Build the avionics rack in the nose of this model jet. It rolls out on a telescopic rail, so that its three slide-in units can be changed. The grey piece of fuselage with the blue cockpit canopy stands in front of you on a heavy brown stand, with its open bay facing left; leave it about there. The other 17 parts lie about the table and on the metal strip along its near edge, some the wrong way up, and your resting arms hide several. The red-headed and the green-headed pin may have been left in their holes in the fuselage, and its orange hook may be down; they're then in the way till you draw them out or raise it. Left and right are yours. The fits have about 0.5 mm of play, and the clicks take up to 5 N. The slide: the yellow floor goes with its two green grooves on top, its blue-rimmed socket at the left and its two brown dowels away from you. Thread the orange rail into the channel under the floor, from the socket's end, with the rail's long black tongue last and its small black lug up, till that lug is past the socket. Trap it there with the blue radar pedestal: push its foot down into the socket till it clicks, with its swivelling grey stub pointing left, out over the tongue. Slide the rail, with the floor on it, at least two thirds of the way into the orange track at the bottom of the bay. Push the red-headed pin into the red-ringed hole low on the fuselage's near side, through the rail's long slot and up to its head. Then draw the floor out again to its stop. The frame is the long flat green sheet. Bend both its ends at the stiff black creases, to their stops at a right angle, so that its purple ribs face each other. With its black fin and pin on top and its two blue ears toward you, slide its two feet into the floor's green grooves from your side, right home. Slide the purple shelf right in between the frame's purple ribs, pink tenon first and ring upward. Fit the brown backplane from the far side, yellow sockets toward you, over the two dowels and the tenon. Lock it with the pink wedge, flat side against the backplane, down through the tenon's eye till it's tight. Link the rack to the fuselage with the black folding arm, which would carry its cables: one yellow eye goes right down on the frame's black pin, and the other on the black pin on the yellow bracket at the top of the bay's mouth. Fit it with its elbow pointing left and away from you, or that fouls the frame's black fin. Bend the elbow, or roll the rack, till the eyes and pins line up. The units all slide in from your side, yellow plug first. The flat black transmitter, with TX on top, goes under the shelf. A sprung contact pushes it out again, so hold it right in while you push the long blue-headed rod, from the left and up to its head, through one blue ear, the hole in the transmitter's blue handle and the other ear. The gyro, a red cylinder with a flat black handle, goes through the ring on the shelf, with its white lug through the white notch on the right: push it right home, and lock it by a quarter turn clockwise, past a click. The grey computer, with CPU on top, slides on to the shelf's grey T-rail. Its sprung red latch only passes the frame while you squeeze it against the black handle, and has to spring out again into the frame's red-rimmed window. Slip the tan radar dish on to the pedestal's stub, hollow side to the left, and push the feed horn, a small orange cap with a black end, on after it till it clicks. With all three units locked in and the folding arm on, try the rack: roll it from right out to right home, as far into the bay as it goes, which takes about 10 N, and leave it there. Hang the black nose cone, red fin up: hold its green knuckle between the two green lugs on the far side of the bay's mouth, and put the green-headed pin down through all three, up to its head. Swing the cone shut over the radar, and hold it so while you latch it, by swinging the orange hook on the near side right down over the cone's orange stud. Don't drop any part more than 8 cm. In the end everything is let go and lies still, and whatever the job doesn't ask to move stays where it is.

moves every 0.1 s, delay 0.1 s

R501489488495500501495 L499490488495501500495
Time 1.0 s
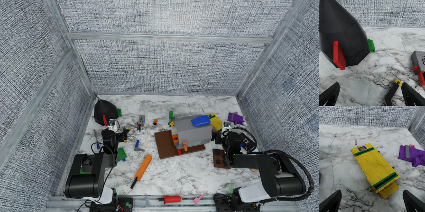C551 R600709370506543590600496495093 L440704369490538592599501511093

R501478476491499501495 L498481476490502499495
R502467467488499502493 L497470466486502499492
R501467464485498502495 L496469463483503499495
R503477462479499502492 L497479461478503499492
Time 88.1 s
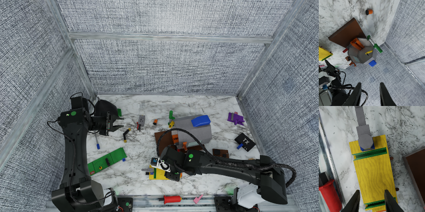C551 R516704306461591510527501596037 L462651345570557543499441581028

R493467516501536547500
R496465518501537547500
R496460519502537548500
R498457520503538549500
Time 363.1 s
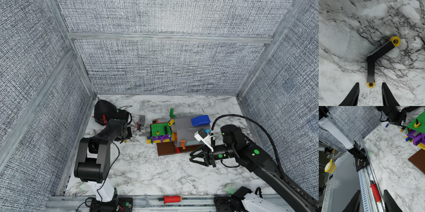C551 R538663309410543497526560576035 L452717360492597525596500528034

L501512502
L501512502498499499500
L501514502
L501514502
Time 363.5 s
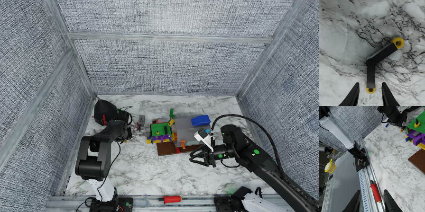C551 R538663309410543497526560576035 L452719360492597525596500529034

L501512503
L501509502
L501507501
L501506499499500499466
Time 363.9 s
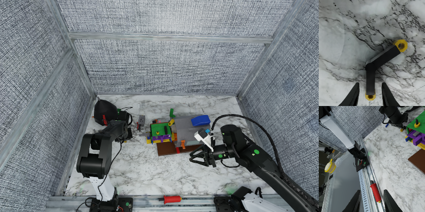C551 R538663309410543497526560576035 L452721361492597525596500529034

L501506499499500499466
L501506498498500499486
L501506498498500499490
L501506498498500499490
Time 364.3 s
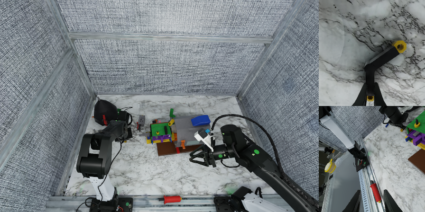C551 R538663309410543497526560576035 L452721362493596525596500529011

L501506498498500499490
L501506497
L501505498
L501505498
L501506498
L501505498
L501505498
L501506498
L501506498
L501498498
L501490498
L502479498
L501469498
L502454500
L502442502
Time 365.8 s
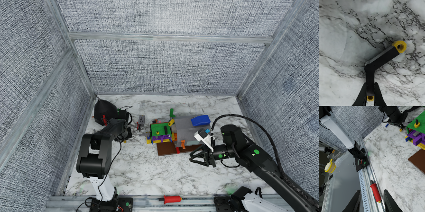C551 R538663309410543497526560576035 L451719360492597521596501529011

L502449502503500499490
L502463500503500499490
L501479496
L502486497
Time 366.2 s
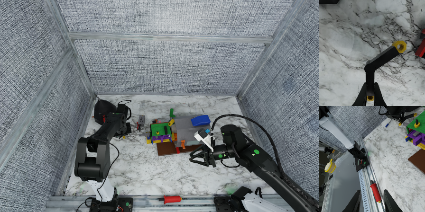C551 R538663309410543497526560576035 L451709361492597522596501529011

L502485502503500499490
L502486505504500499490
L502491505504500499490
L501497503
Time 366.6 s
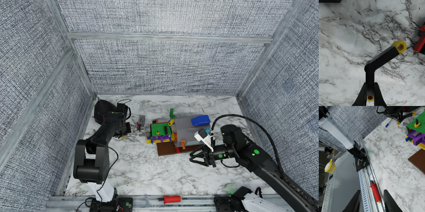C551 R538663309410543497526560576035 L452706361493597522596500529011

L501501502
L501502502
L500502502
L500502502
L500502501
hold
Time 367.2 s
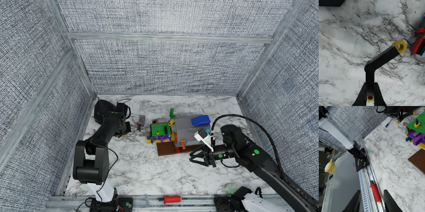C551 R538663309410543497526560576035 L452705361493597524596499529011

L500502499
L500502499
L500502498
L500502498
L500502498
L500502498
L500502498
L500502498
L500502499
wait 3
L515483493501506500490
L530466486502513499490
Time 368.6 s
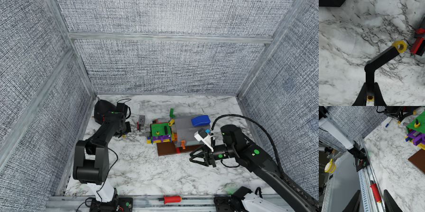C551 R538663309410543497526560576035 L452705361493597524596499529011

L542449480503518499490
L547436480505521498490
L546433481506522498490
L544438478504522499490
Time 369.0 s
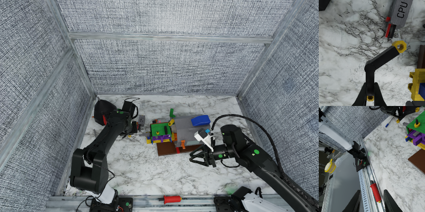C551 R538663309410543497526560576035 L465692357499596528599497512011

L546445475502523500490
L548448475502524500490
L546459482501522501490
L543470489499520501490
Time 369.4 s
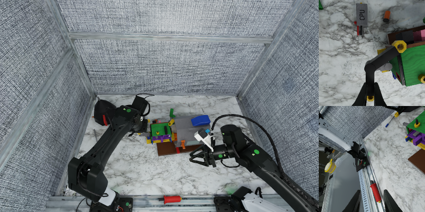C551 R538663309410543497526560576035 L483673351509594533599495485011

L538482495498517502490
L528494499496513503490
L524500501496511503490
L521500504497509503490
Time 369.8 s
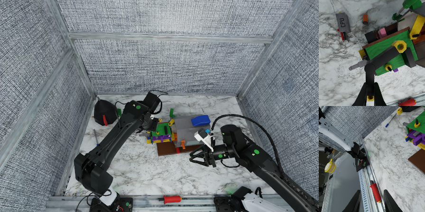C551 R538663309410543497526560576035 L493669350512595530596496473011

L521499506498509502490
L520500506499508502490
L516500505499507502490
L513499504499506501490
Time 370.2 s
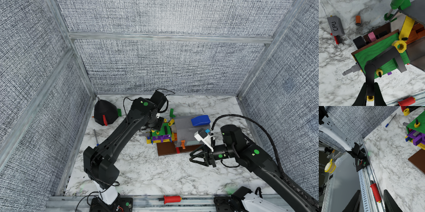C551 R538663309410543497526560576035 L499670352512596526594497466011

L512498504499505501490
L511498504499505501490
L512499504499505501490
L512500503499505501490
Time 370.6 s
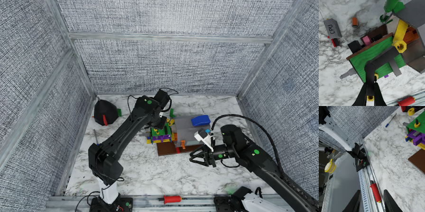C551 R538663309410543497526560576035 L502670354512596525593498464011

L509500502499505501490
L506499501500504500490
L504498501500503500490
L504497501
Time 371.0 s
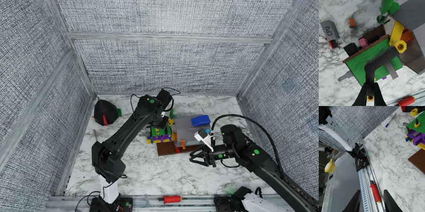C551 R538663309410543497526560576035 L503671354512596524592498462011

L503497501
L503497501
L503499501
L502500500
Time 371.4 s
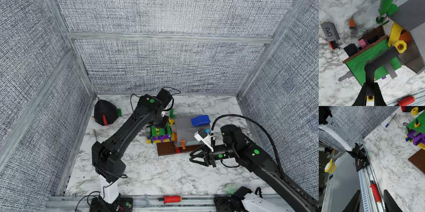C551 R538663309410543497526560576035 L504670354513596524592498461011

hold
hold
hold
hold
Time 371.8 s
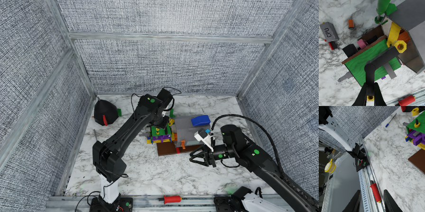C551 R538663309410543497526560576035 L504670354513596524591498459011

L501503500
L501506500
L501508500
L500510500
L500507500
L500503500
hold
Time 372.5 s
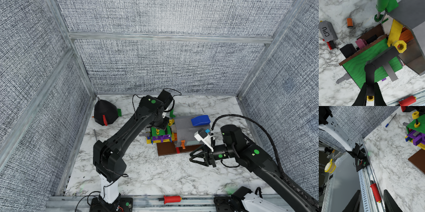C551 R538663309410543497526560576035 L504672354512597523591498459011

hold
hold
hold
L499498499
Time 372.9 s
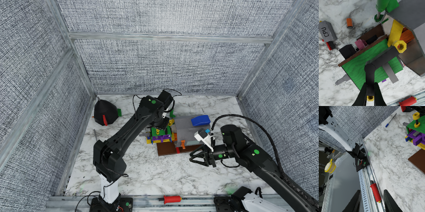C551 R538663309410543497526560576035 L505673354512597523591498459011

L499496500
L499496499
L499495499
L499497499
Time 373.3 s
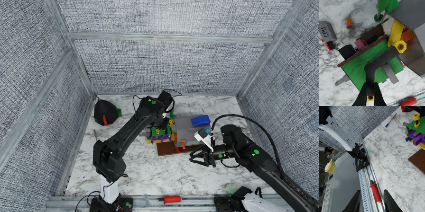C551 R538663309410543497526560576035 L505673354513596523591498459011

hold
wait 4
L500503501
L500505501
L500505501
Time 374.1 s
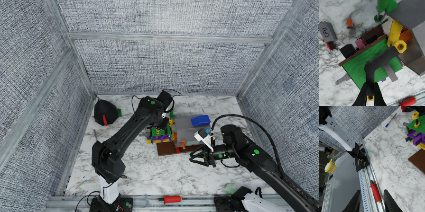C551 R538663309410543497526560576035 L504673354513596524591498459011

L500504501
L500502501
L500502501
hold
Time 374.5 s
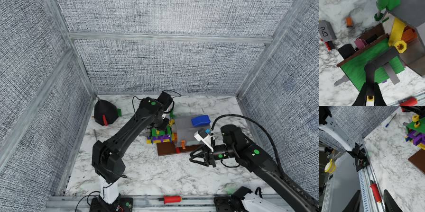C551 R538663309410543497526560576035 L504675354513596523591498459011

L500500501
L500500501
L500500501
L500501500
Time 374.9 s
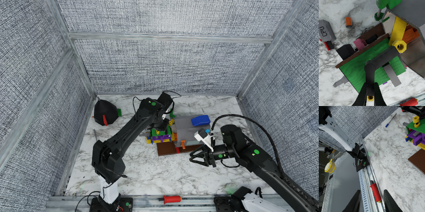C551 R538663309410543497526560576035 L504676354513596523591498459011

L500503501
L500503501
hold
hold
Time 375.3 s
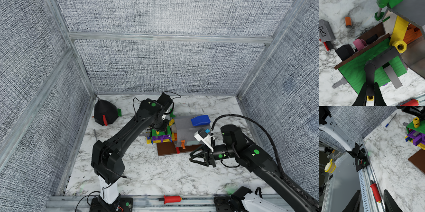C551 R538663309410543497526560576035 L504677354513596523591498459011

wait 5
L500502500
L500504500
L500505500
L500505500
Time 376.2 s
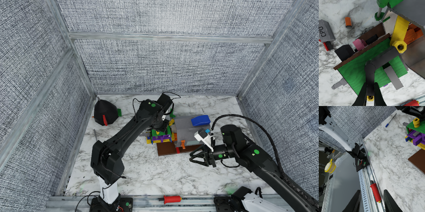C551 R538663309410543497526560576035 L504677354513596524591498459011

L499506499499501501490
L499507499
L498507498498501502490
L498508497497501502490
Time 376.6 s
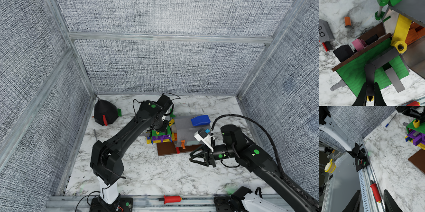C551 R538663309410543497526560576035 L504678354513596524591498459011

L497510497496500503490
L497512496495500503490
L496514495495501504490
L497514495495501504490
L497514495495501504490
L496513495495501504490
L496513495495501504490
L497514495495501504490
L497513495495500503490
L497513496495500503490
L497513496495500503490
L498506498497500502490
L500500500500500500490
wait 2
L500500500500500500518
L500500500500500500518
L500500500500500500514
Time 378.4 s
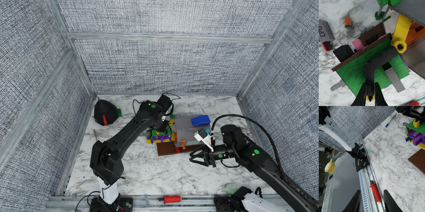C551 R538663309410543497526560576035 L504679354513596524591498459027

L500498501
L500498501
L500498501
L498484497
L496469493
L497470494
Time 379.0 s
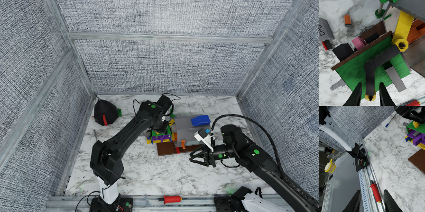C551 R538663309410543497526560576035 L504677353513596523591498459027

L498479496
L497494495
L498496496
L499496498
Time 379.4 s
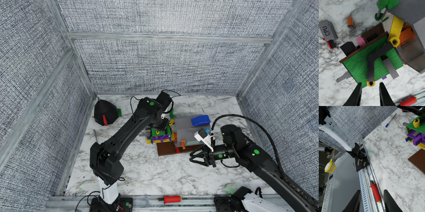C551 R538663309410543497526560576035 L503673353513596524591498459027

L500495499
L501495500
L501495500
L501497500
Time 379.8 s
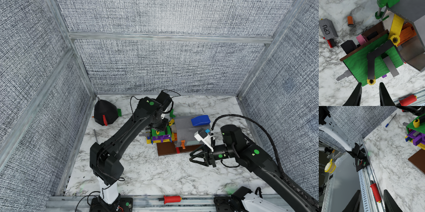C551 R538663309410543497526560576035 L503672352513596524591498459027

hold
hold
L475496494503494499500
L449492488507487498500
L428490482510482498500
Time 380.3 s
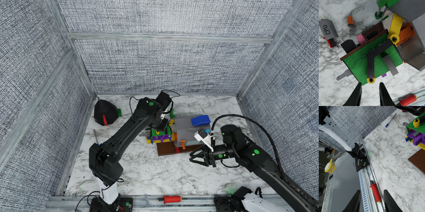C551 R538663309410543497526560576035 L499672349513596524592498461027

L419485487513479497500
L422490492514479498505
L424499494513479499505
L425513497512479501505
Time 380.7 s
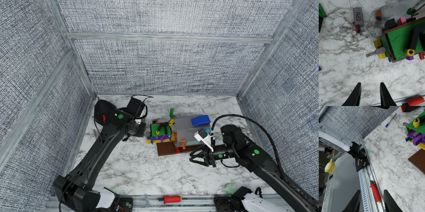C551 R538663309410543497526560576035 L472666341509591540599497485031

L426520500513478502500
L430532507514478503500
L434540514516477504500
L439548520516479505500
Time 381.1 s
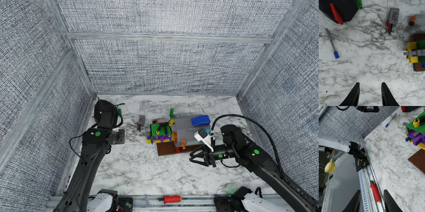C551 R538663309410543497526560576035 L451674337497587548600498509033

L442550523517480506500
L445551524517483506500
L446551522517486506500
L448551521516489506505
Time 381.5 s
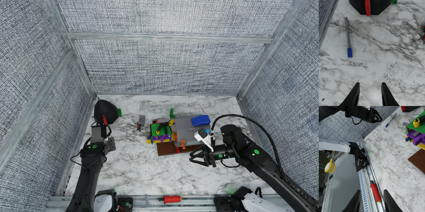C551 R538663309410543497526560576035 L434695337483584552595499532033

L451552520515492506505
L461543520514496506500
L469531520514498506500
L480509521514500506500
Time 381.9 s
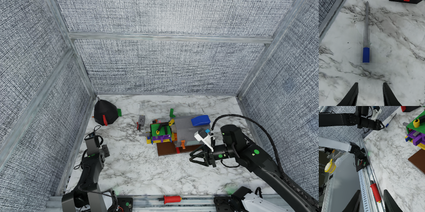C551 R538663309410543497526560576035 L421715337474581553590500544038

L488497519512502505500
L493492514509502504500
L496497507506502502500
L497501503503501501500
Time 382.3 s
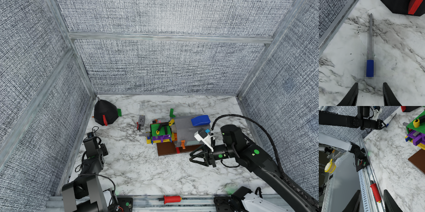C551 R538663309410543497526560576035 L417716341471575559590500544038

L497502502
L499503501
L500504500
L500503499
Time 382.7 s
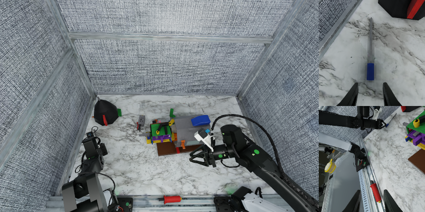C551 R538663309410543497526560576035 L416716342471573561590499544038

hold
hold
hold
hold
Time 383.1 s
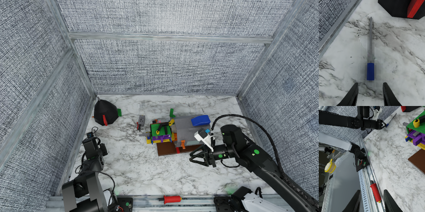C551 R538663309410543497526560576035 L416716342471573562590499544038

L499503501
L499505503
L498506504
L497505506
L496503507
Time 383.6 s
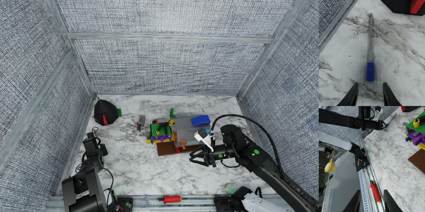C551 R538663309410543497526560576035 L416718342471574560590499544038

L496503508
L496502509
L496502510
L496501510
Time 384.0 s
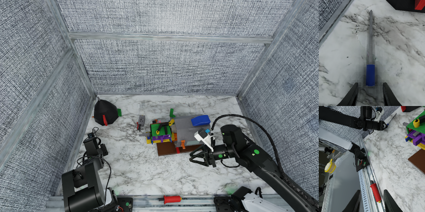C551 R538663309410543497526560576035 L415722343471575560590499544038

L495500511
L495499512503500501500
L494498512503500501500
L496498509
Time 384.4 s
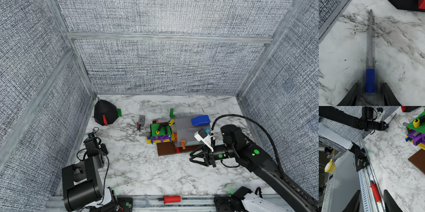C551 R538663309410543497526560576035 L414723346471574561590499544038

L497499506
L499499504500500500462
L499499504499500500462
L499499503499500500484
